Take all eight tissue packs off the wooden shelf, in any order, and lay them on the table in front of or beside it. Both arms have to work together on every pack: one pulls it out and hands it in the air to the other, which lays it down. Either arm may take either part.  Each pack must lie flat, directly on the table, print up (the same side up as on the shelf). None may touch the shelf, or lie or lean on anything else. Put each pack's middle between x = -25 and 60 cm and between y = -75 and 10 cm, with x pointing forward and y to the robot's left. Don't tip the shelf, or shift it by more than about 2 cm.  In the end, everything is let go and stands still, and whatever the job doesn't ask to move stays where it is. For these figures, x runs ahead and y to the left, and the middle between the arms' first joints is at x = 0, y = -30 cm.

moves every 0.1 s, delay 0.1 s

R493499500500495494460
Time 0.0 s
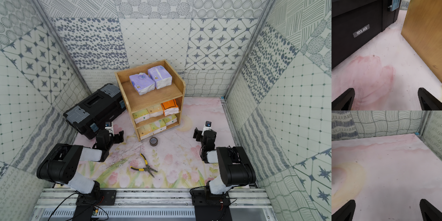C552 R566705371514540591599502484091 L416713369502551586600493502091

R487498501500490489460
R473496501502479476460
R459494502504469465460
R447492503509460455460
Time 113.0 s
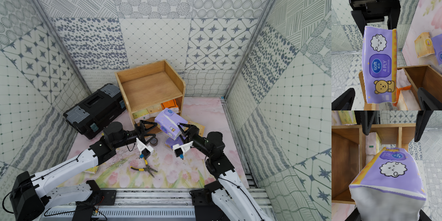C552 R516650339428509569495400508056 L489650336590515541487599494090

R499498499
R499498499
R499497500
R499497500
R499497500
R499497500
R499497500
R499497500
R499497500
R499497500
R500497500
R500497500 L507499503500502501500
R500496500 L513499507500503501500
R500497500 L524498513500505501500
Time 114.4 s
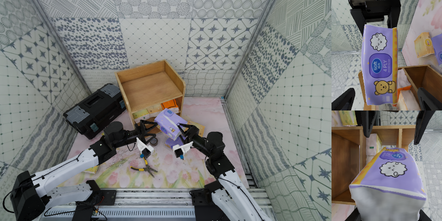C552 R516650339427510568494400508056 L489650336590515541486599493090

R500497501 L530498516500507502500
R500497501 L530496513500508501500
R500497500 L527494508501509500500
R500496500 L516496500501507500460
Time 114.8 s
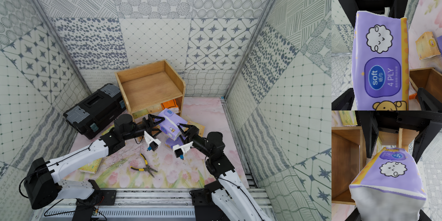C552 R516651339427510568494400508056 L498649344590518539484598492090

R500496500 L509498495501506500460
R500497501 L505500492501505500460
R500496500501500501460 L504500492500504500460
R500496500501500501460 L504499492500504500460
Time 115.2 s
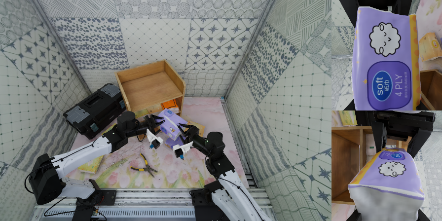C552 R516651339427510568494400508053 L500649345591518537483598493054

R500496500501500501460 L504500492500504500460
R500497500 L505500492500504500460
R499497500 L505500492501504499490
R500497500501499500538 L504500492500504500490
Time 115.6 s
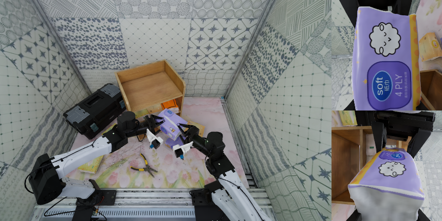C552 R516651339427510568494400508053 L500649345591518537483598493054

R500497500501500500538 L505500492500504500490
R501497499501500500532 L505499493501504499490
R501497499 L504497494501504499490
R511497490 L503496494502504498490
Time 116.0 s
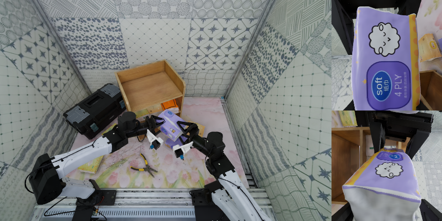C552 R516650338427509568494400508089 L500650345591519536482598492054

R521498481 L503496494502504498490
R526486474498500498500 L493495491502504498490
R523480471494498495500 L482495487502503498490
R508456477489497492500 L481504482501504500490
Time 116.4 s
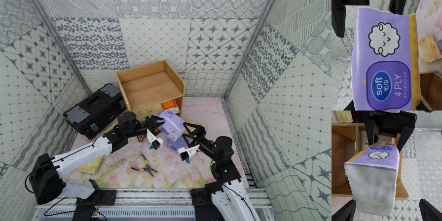C552 R524644333429505570495400502089 L500650344592519535483598492054

R496443485485497489500 L484509477501506501490
R489454492482498489500 L516519480500509502490
R492477499481501489500 L543531484499510504490
R501510503482504491500 L567540488499511506490
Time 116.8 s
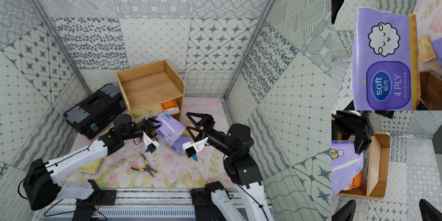C552 R522617327426510566489401503089 L499653340592521532481598492054

R505522503485505493500 L578539492501511505490
R505523502489504495500 L580528498504509502490
R504516501493503496500 L580520500505508500490
R503511502495502497500 L581520499505508500490
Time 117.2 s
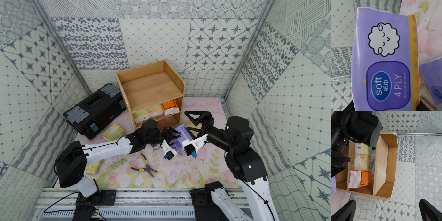C552 R522619328428521566484402514089 L523672336592534518468594489054

R502508502496502498500 L582523498504509501490
R502506502497502498500 L581528496504509502490
R502506503497502498500 L580534495502509504490
R502505502498502499500 L574540493501509506490
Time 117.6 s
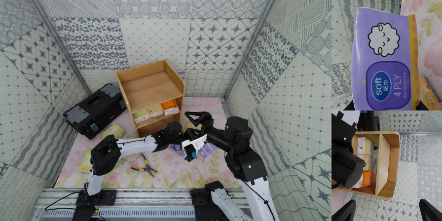C552 R523620328428522566484403515089 L548680336593535511465594494054

R502505502498502499500 L570545492501509507490
R502505503498502499500 L552549493500507507490
R502505502498502499500 L536553493500505506490
R502505502498502499500 L519552494499504506490
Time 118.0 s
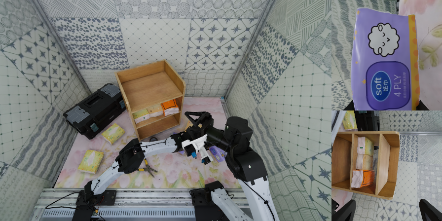C552 R523620328428523566484403515089 L574694335592539503461592499054

R502505502498502499500 L512547496500502504490
R502505502498502499500 L510538496
R502505502498502499500 L510530496
R501505502498501499500 L508519495501502500528
